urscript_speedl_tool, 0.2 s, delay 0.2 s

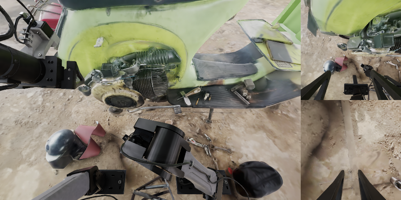R -76 722 86, -30 93 22, 58 0 81, 34. L -248 243 212, -1 88 48, 100 1 0, 92. Camera 747, 1 86 51, 100 -1 0

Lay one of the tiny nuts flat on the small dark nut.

speedl(in_tool([-0.006, 0.001, 0.013, 0.00, -0.02, -0.01]), a=5) # right
rq_move(186) # right
speedl(in_tool([0.000, 0.000, 0.000, 0.00, 0.00, 0.00]), a=5) # left
rq_move(0) # left
